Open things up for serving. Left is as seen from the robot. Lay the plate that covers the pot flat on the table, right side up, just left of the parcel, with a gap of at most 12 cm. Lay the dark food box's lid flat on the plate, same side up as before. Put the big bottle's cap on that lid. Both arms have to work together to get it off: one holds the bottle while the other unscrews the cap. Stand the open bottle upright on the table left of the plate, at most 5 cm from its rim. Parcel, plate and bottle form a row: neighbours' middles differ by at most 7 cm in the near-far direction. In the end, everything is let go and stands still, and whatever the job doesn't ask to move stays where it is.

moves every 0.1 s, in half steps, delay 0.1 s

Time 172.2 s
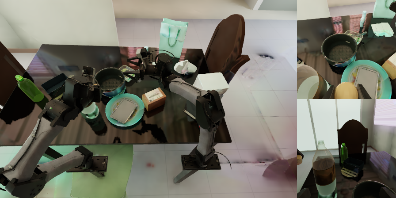C555 R474636395401491513513503599092 L442641366509549587599503487030

R527492500 L555548527507508489490
R510496494 L557550528507506489490
R504498493 L553556529507506489490
R504496493 L548560532509504490490
R504496493 L542566532509502490490
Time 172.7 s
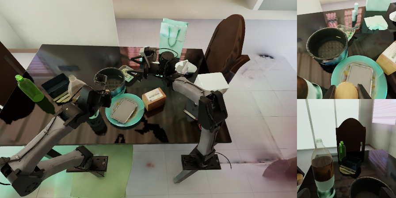C555 R478636396401493514514503599092 L451655369514551585598503482030

R504494493 L540566532509502490490
R503492495 L538560532511502488490
R503494497 L535562533511500488490
L529540527511502488490
L529540527511502488490
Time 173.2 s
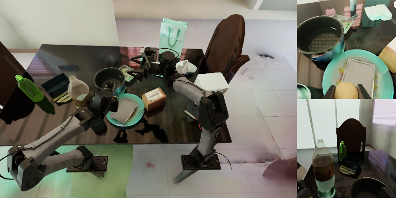C555 R478635395401493514514501599092 L456673372513554583598504482030

L530544528513502487490
L532564528511502488490
L527548523509502490490
L529540523511502488490
L531540526513502487490
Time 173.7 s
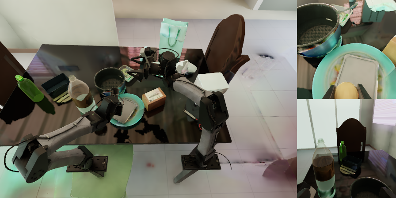C555 R478635395401493514514501599092 L458687376513554583598504482030

L531564526511502490490
L524548518508502492490
L524538518511502488490
L524528520514502485490
L523542518511500488490
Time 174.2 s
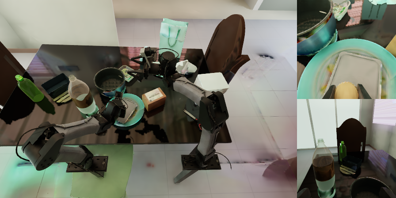C555 R478635395401493514514501599092 L462699379513554583598504482030

L518530512509502490490
L516518510511502488490
L512510509513502489490
L509520504511502490490
L508520502508502492490
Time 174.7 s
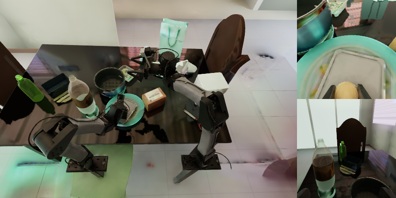C555 R478635395401493514514501599092 L463707380514553584598503482030

L508512502508502492490
L510506502508502492490
L508508502506502491490
L504514499506502493490
L503518497505502495490
